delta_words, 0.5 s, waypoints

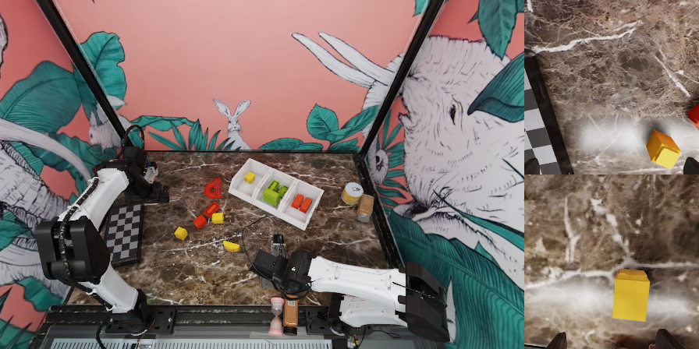R 44 797 237, -15 94 32, 99 14 5, 55. L -384 735 476, -1 98 22, 100 0 3, 91. Camera 887, 1 77 63, 100 -1 0

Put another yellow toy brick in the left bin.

R right 11 down 7 near 6 tipaway 2 cw 3 tipright 1 open 1 L right 0
